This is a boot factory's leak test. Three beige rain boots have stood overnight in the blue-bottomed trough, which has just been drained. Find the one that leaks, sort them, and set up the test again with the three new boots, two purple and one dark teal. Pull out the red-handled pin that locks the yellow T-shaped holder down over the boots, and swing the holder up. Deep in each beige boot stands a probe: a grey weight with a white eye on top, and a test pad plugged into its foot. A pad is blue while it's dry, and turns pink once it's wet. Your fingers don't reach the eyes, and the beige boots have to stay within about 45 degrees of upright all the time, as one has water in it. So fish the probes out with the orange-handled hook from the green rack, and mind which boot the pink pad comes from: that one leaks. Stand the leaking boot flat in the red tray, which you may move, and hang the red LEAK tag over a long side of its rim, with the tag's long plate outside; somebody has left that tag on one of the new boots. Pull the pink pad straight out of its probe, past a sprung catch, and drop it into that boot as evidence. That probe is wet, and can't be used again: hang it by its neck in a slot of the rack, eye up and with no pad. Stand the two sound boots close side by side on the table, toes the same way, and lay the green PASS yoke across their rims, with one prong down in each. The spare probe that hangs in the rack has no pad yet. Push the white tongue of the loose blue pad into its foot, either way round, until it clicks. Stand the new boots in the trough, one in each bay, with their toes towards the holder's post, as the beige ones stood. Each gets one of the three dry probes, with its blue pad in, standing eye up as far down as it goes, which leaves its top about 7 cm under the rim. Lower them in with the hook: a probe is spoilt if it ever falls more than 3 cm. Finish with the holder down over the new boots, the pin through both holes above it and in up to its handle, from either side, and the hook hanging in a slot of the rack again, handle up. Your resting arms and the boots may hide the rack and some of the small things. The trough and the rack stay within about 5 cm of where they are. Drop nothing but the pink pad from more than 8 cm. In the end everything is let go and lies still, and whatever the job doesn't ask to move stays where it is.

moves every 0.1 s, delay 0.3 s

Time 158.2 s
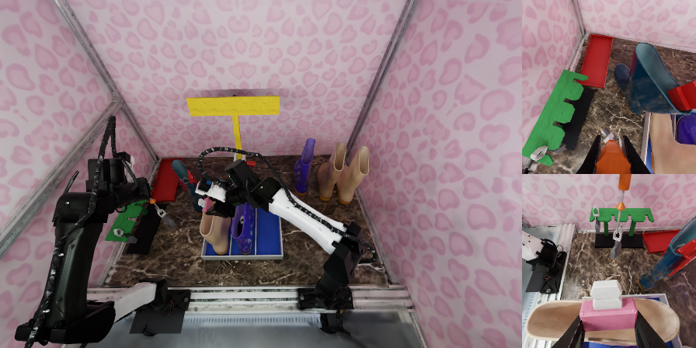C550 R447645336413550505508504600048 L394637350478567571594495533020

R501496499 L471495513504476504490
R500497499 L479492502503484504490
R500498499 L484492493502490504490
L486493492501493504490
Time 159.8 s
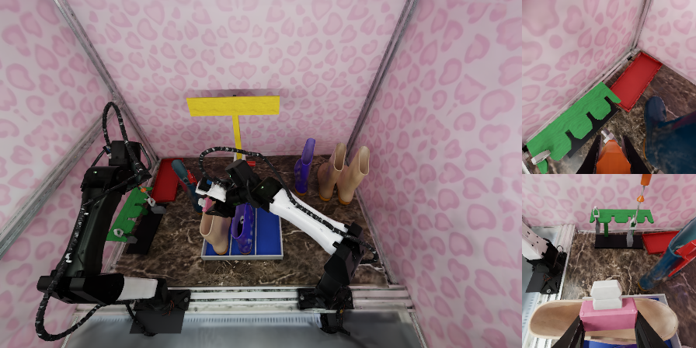C550 R447644336413549505508504600048 L379639360446563555569497572020

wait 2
R502504496500498500490 L493500502499502500490
R503508491500497500490 L484498504499504500490
R503509492500497500490 L477497504500504499490
R502510495 L476496507501505500490
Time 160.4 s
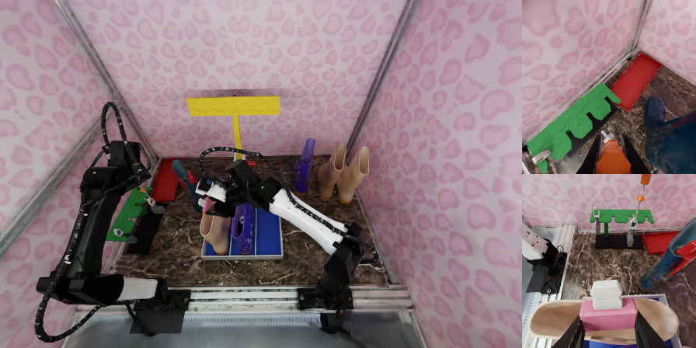C550 R447644336413549505508504600048 L379639360445563555569496572020

R499508498500498499517 L479495509502506500490
R499509500500499499517 L480495510502507500490
R499509500500499499515 L479497508501505500490
R499510500 L477498507501504500490
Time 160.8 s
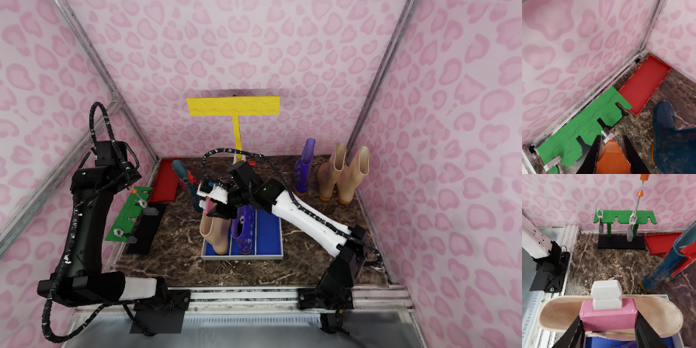C550 R448643334412548504506504600048 L370639359444564553567497574020

R500507500 L486498509501504500490
R499504500 L494498510501505500490
R510494498498500497500 L500504514502505501490
R521486495496500495500 L500509516503505501490
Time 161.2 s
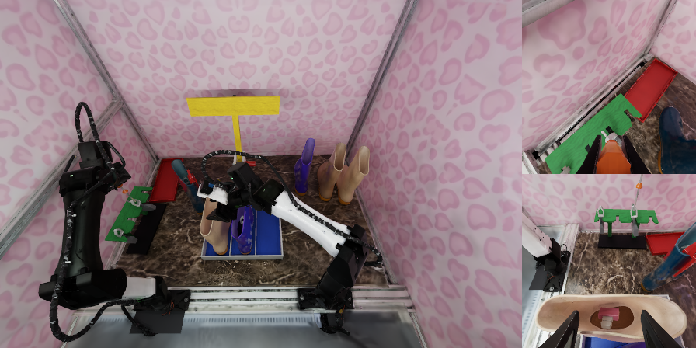C550 R448645334413548503506504600063 L362638358444564553566496575020

R532479498494505494500 L500519513501504500490
R540475502493511494500 L502525507499504500490
R556486506488523491500 L502515505500504500490
R569498509483533487500 L502506505501504500490
